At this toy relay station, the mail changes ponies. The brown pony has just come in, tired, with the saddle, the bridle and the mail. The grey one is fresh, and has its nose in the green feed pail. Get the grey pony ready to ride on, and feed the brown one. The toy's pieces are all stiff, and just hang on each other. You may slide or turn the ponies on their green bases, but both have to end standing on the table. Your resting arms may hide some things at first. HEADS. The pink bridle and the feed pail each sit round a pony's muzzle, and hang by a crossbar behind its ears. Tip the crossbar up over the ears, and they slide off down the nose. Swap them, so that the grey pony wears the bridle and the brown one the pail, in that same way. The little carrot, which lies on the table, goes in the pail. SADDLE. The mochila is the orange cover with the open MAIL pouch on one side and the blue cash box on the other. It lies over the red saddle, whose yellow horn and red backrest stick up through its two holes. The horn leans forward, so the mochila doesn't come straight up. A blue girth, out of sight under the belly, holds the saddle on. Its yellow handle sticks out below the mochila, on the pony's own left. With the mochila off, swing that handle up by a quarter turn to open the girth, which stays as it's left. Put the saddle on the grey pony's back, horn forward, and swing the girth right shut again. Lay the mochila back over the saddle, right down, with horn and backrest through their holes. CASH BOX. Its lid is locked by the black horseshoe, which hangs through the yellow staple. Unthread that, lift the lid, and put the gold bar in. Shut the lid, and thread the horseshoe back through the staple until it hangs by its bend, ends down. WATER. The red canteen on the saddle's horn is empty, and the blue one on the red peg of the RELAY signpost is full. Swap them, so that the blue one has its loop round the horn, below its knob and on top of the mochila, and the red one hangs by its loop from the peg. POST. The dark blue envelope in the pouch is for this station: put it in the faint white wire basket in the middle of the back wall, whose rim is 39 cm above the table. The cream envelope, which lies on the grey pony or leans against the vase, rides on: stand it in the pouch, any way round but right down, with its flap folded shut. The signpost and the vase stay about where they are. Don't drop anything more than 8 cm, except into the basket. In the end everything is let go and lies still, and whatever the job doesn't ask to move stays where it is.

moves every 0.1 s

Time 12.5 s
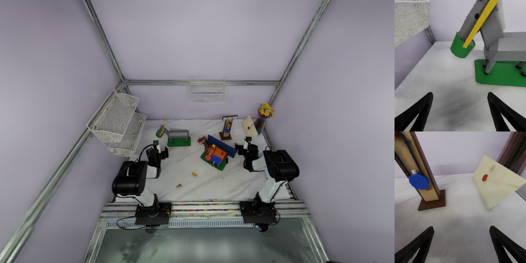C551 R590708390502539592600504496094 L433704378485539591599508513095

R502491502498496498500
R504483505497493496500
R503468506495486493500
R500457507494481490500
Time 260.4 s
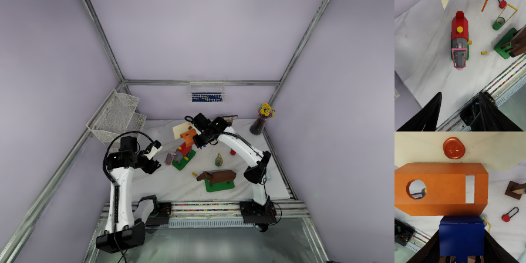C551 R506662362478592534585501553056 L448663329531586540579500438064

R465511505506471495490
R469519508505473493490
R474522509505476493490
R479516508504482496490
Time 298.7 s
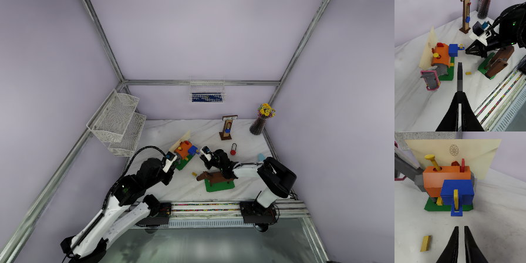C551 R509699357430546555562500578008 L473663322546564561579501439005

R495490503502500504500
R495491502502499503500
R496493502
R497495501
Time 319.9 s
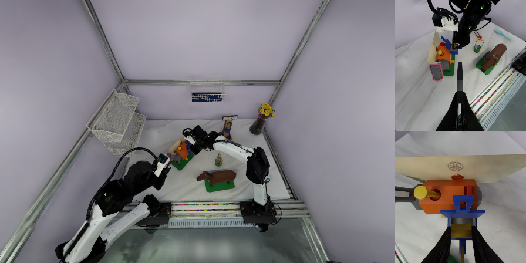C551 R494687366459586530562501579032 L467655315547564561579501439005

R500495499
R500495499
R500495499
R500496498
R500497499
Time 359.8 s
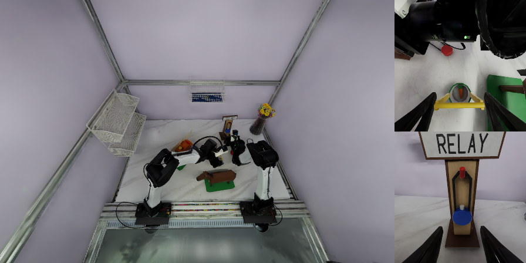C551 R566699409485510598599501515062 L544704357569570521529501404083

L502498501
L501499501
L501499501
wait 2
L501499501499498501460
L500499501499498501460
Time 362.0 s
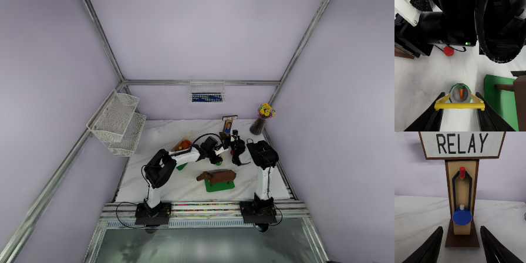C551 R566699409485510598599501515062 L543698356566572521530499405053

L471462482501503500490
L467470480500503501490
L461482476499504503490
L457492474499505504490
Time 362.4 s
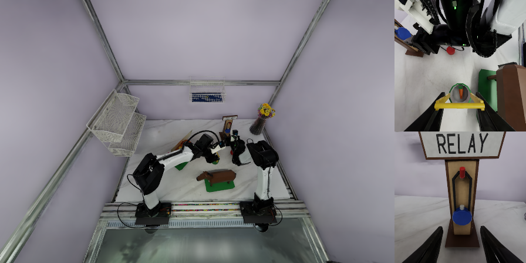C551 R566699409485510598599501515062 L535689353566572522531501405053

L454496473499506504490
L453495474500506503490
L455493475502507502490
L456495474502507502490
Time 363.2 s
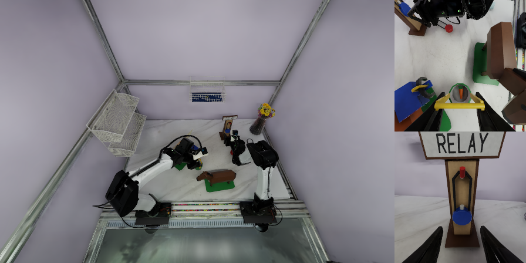C551 R566699409485510598599501515062 L508687343562576520527504404053

L460505467501508500490
L462506466501509500490
L466508461500509499490
L470510457499509498490
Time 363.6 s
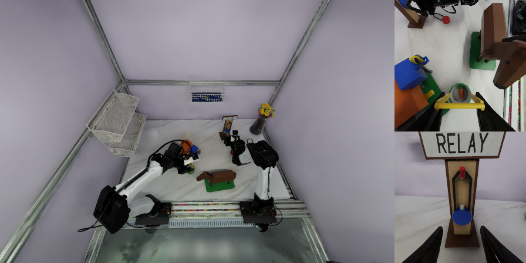C551 R566699409485510598599501515062 L494689334561576520524506403053

L474511454498509497490
L489510453497509496490
L502508455496509496490
L510507460495508496490
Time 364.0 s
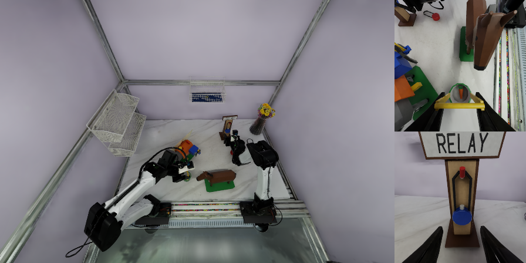C551 R566699409485510598599501515062 L490691323564575516518506402053

L510506467495506496490
L511503479495502496490
L512500488497501497490
L513498494498500497490
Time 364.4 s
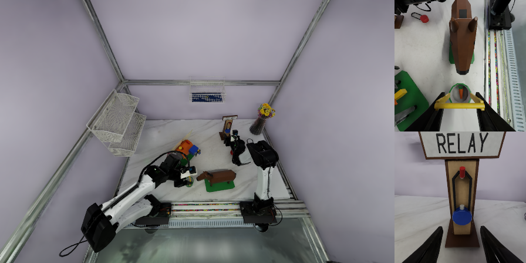C551 R566699409485510598599501515062 L494692316566575510514501401053

L512497499
L511495502
L511493503501499497490
L512491504502499497490
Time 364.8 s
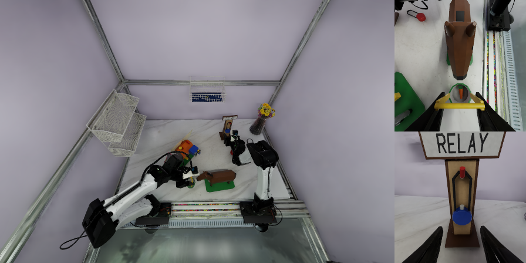C551 R566699409485510598599501515062 L496692316565575509514499401053

L512490504503500497490
L509491503503500497490
L506492503503500497490
L504493502502500497490
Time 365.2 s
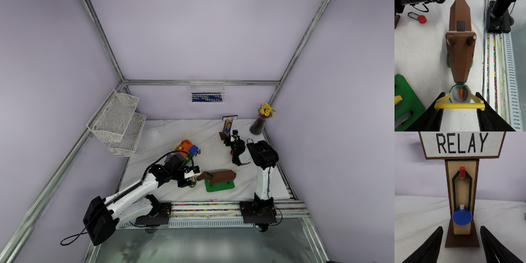C551 R566699409485510598599501515062 L498691316565575509514499401053

L504494502502500497490
L504494502502500497490
L504494501502500497490
L503494501502500497490
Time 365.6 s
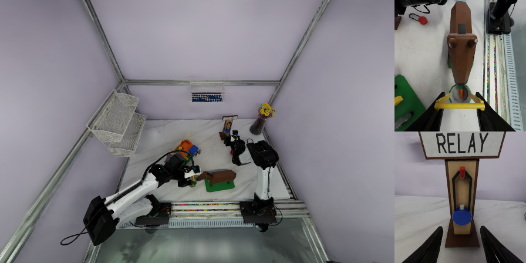C551 R566699409485510598599501515062 L499691317566575510515500401053

L502495500
L501496500
L500498500
hold
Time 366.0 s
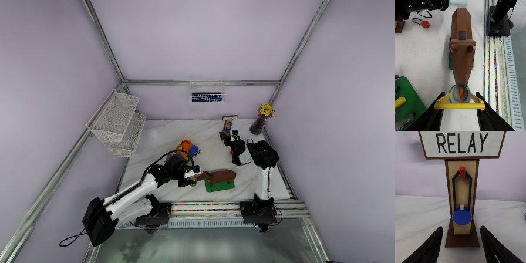C551 R566699409485510598599501515062 L499690317567573511515501401053

hold
L500501499
L500501499
L500501499
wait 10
L504500499
L508499499
L511497500500501499490
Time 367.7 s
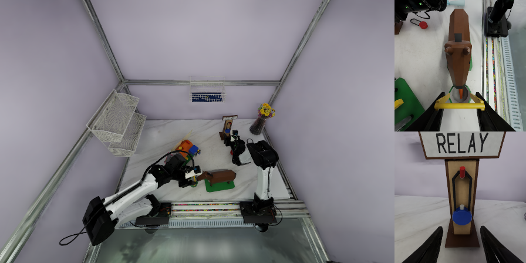C551 R566699409485510598599501515062 L501690316568573509513500401053

L512495503
L512491506
L513487506
L512485508502498500490
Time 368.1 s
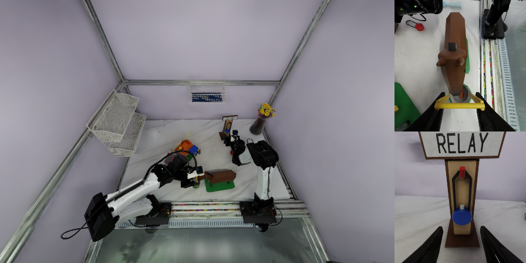C551 R566699409485510598599501515062 L504689315568573507511499401052

L510486509502497501490
L509487509502497502490
L507488507501497503490
L506489506501497507490
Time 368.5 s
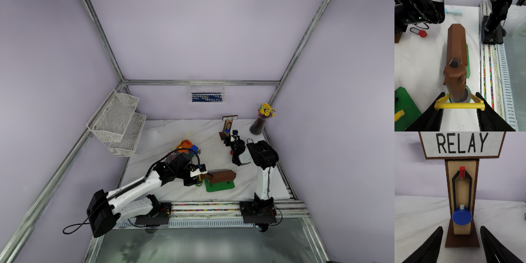C551 R566699409485510598599501515062 L508684316569572508511500401052

L505491506500497510490
L503493505499497513490
L502496505498497516490
L502497504498497517490
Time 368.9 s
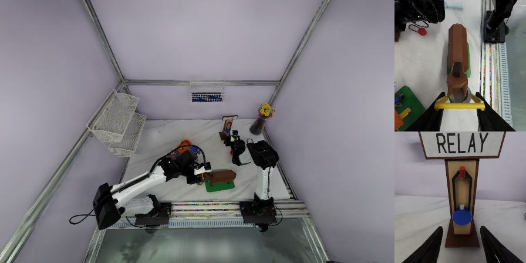C551 R566699409485510598599501515062 L511681317561579507512500401052

L501498503498498517490
L500501502499498517490
L499501502499498517490
L499502502499498517490
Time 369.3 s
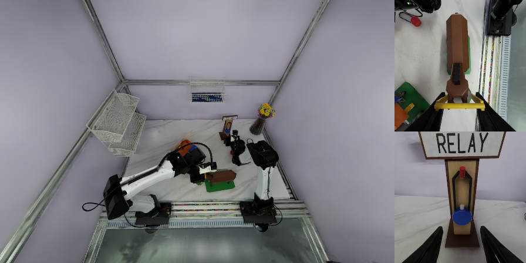C551 R566699409485510598599501515062 L513682317547588505512500401052

L498503503499498517490
L498505503499498516490
L497507503499498515490
L496507502500498512490
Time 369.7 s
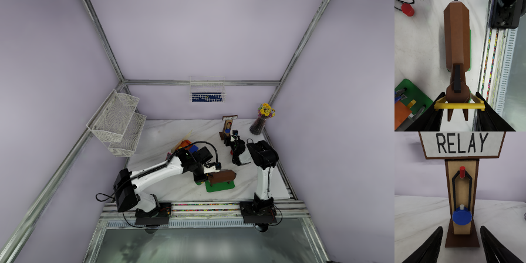C551 R566699409485510598599501515062 L514683318536593504512500401052

L495508502500498511490
L494510501500498510490
L494511501500498510490
L495509502500499508490
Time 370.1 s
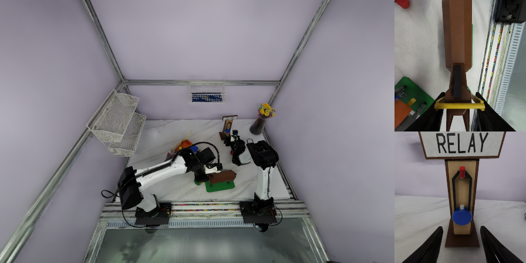C551 R566699409485510598599501515062 L514685318530595504512500401052

L497505503500499505490
L498503503500499504490
L498502503501499504490
L498502502501499504490
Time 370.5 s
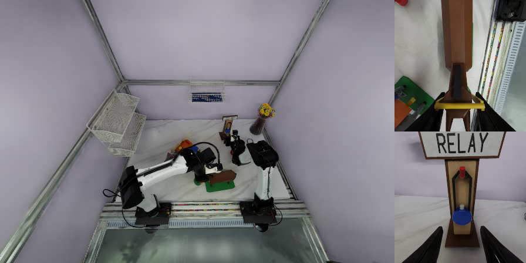C551 R566699409485510598599501515062 L514685318529596504513500401052

L497502502501499503490
L497502503501499503490
L497502503500499503490
L497502502500499503490
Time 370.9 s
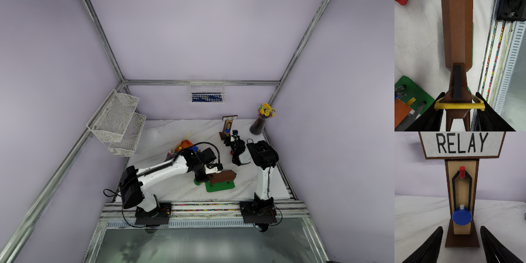C551 R566699409485510598599501515062 L514685318528596504513500401052

L497502502
L498502502
L498502501
L498501501
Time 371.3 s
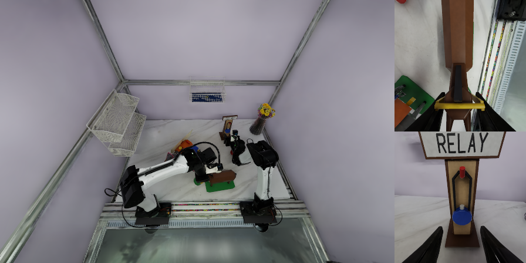C551 R566699409485510598599501515062 L514685318527596504513500401052

L498501501
L498501501
L498501501
L498501500
L498501500
L498501500
L498501500
L498501500
L498501500
L498501500
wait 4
L499501499500501501520
L499501499500500501520
L499501499500500501518
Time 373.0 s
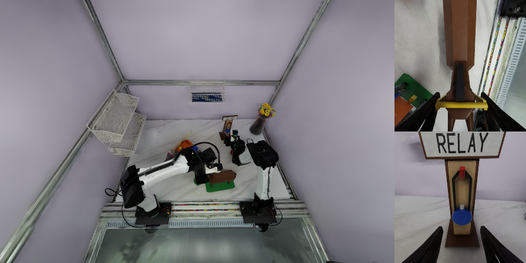C551 R566699409485510598599501515062 L513686318525597505514502401071

L502500499
L504499498
L504499498
L504499498
L503499499
L503499499
L503499499
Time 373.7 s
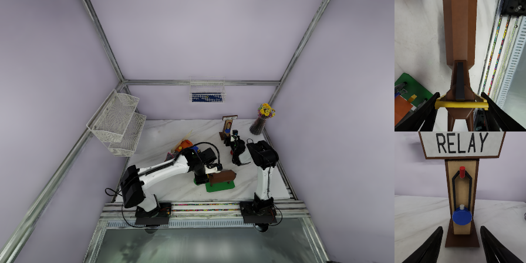C551 R566699409485510598599501515062 L513686318525597505514501401071

L503499500
L502499500
hold
hold
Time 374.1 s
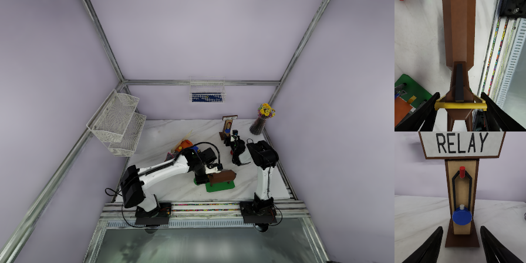C551 R566699409485510598599501515062 L514686318526597504513501401071

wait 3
L498493500
L496486499
L493474499
L490463498
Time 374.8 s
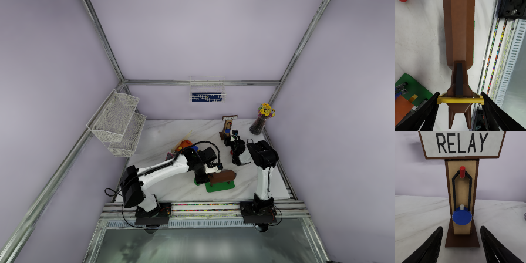C551 R566699409485510598599501515062 L514683318526596505513501401071

L477462496502495498500
L463467494503489498500
L464478494502489499500
L462487497504484499500
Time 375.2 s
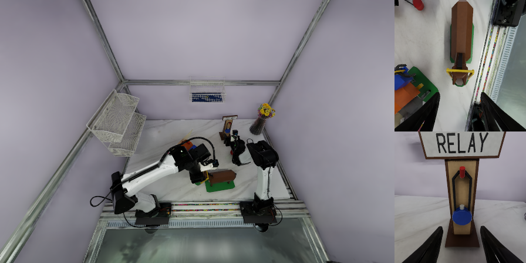C551 R566699409485510598599501515062 L507672317532594509519503402071

L462497500505479499500
L456502503506475498500
L457496507509472495500
L459493511510471493500
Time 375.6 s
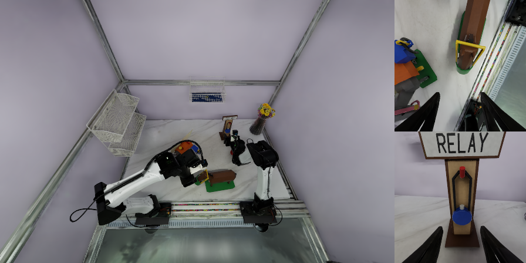C551 R566699409485510598599501515062 L494673315531593519539506408071

L460493514511471493500
L459494516511471494500
L459494517511471494500
L458492519511471494500
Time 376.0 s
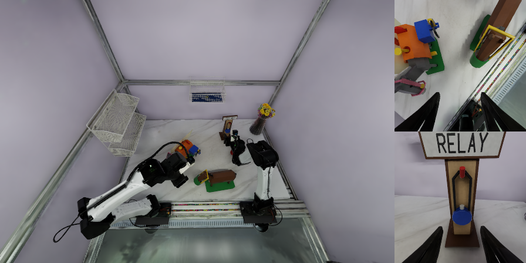C551 R566699409485510598599501515062 L482672317530589535562510422071

L458491520511471493500
L457490520511472494500
L457490520511472494500
L458489520511474494500
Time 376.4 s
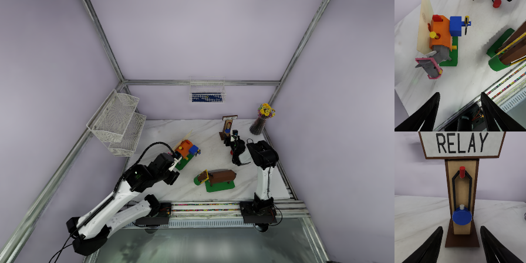C551 R566699409485510598599501515062 L469670322524583550581511443071

L458488519511474494500
L459486519512475494500
L460486519512476495500
L460486519512477495500
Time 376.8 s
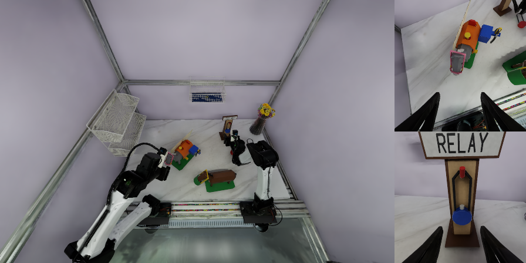C551 R566699409485510598599501515062 L455668327513577563595509470071

L462486518512479495500
L476488513510487496500
L481489511509490496500
L483489510509491497500
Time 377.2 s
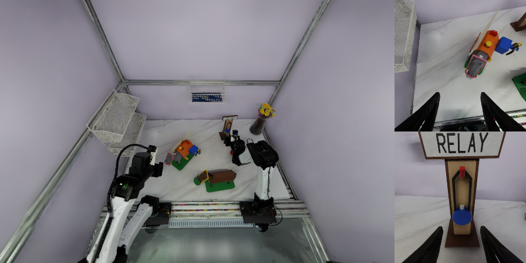C551 R566699409485510598599501515062 L445666330503572569599506489071

L479489510509489497500
L486490508508492498500
L489490508508494499500
L490491507507494499500
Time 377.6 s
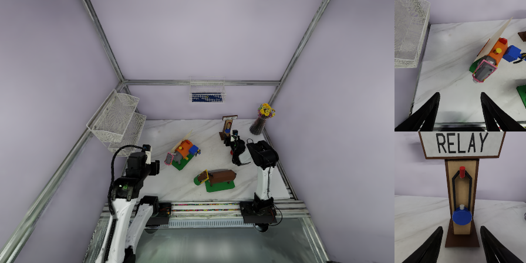C551 R566699409485510598599501515062 L440665331498569572600504499071

L487491506507493499500
L488491506507493499500
L489491505507494499500
L490491505506495499500
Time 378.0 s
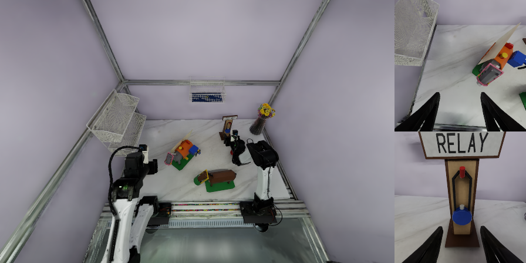C551 R566699409485510598599501515062 L437665332494568573600502506071

L489491505506494499500
L492491505506496500500
L496492505505498500500
L497493504505499500500
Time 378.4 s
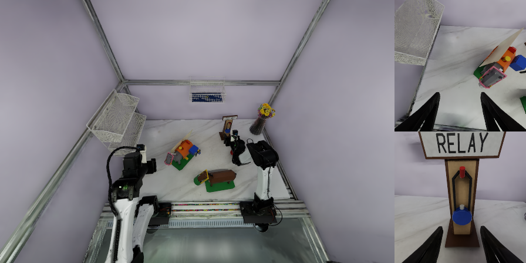C551 R566699409485510598599501515062 L435664332492567574599501510071

L497493503505499501500
L497493503504499501500
L498492503504499501500
L498493503504499501500
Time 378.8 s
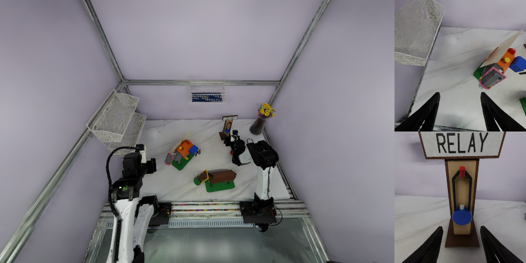C551 R566699409485510598599501515062 L435664333492566575599500510071

L498494502503499501500
L499496501
hold
hold
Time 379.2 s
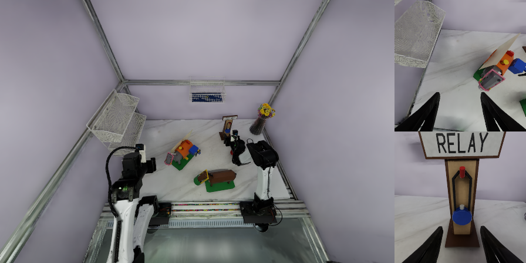C551 R566699409485510598599501515062 L435663333492564577599500511071

hold
hold
hold
hold
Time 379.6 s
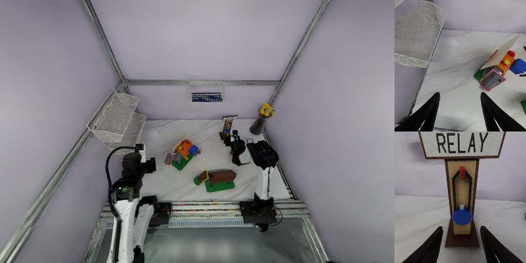C551 R566699409485510598599501515062 L435663333491564577599501511071

hold
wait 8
R499500507501500501500
R498500513502500501500
R497501518
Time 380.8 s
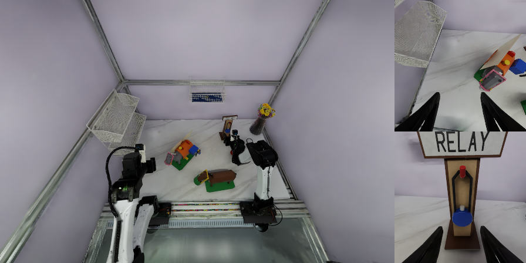C551 R565699411485509598599501515062 L435663333491564577599501511071

R497502518
R498502515
R499502512
R499503511
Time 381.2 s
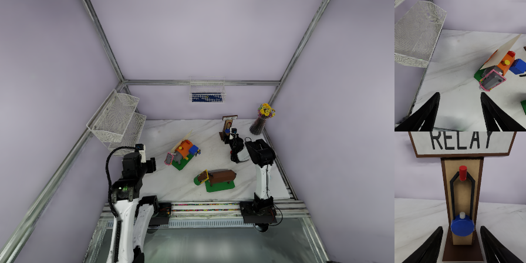C551 R565699415485508599599501515062 L435663333491564577599501511071

R499504511
R498504512
R498504510
R500503507
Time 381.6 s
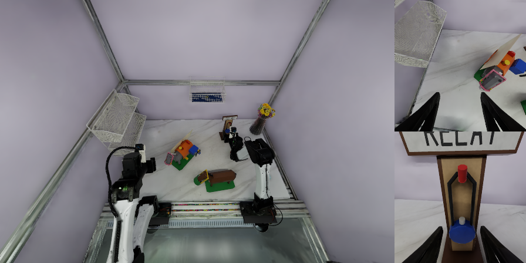C551 R565700417486507599599501514062 L435663333491564577599501511071

R501503505
R501503504
R500502504
R498502503
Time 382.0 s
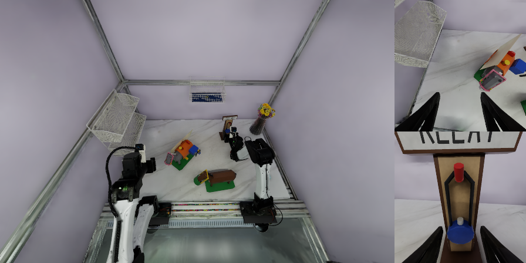C551 R565700418486508599599501514062 L435663333491564577599501511071

R498502503
R499502502
R499502501
hold
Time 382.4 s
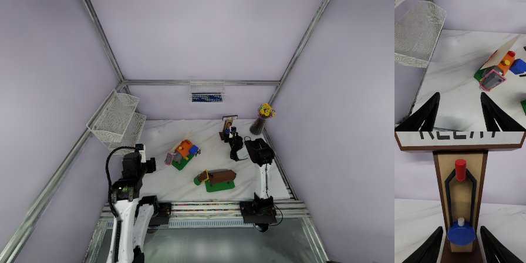C551 R565700418485508599599501514062 L435663333491564577599501511071

hold
R500499501500501500460
R500499500500501500460
R500499500500501500460
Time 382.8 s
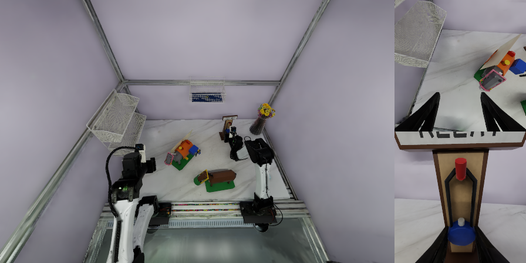C551 R565700418485508599599501515041 L435663333491564577599501511071

R500500500500500500460
R500499500500500500460
R500500500500500500460
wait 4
R500493494
R500486489499500499490
R500483483
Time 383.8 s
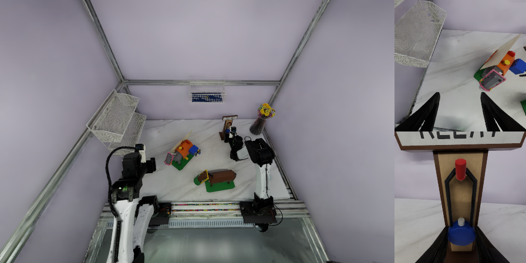C551 R565700417485510598599501515041 L435663333491564576599501511071

R500480478
R502482475
R502485472
R495485464501499500490
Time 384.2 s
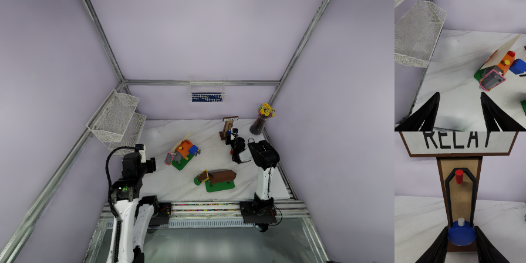C551 R566698410486513598599501514041 L435663333491564576599501511071

R489483458499497501490
R487483467499497501490
R480480469497496500490
R475480470495495499490
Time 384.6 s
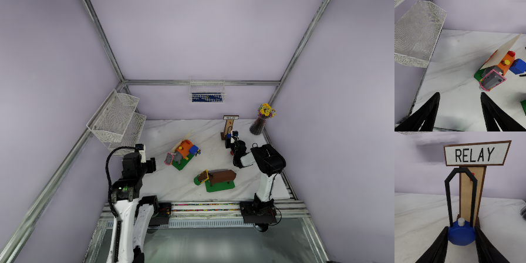C551 R562695400483516597598502517041 L435663333491564576599501511071

R472480464492494499490
R481484473494496499490
R482487475492497499490
R481492473490498498490
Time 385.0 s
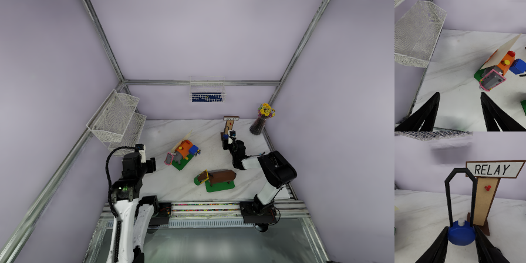C551 R554688392477521595597503523041 L435663333491564576599501511071

R475488468489496498490
R480485474492497498490
R482486475492498498490
R481488474490499497490
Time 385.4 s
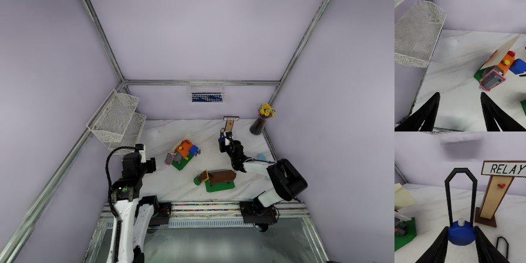C551 R547684385473529592596503528041 L435663333491564576599501511071

R475485468489497497490
R482484475492498498490
R483485476492499498490
R483490474490500496490
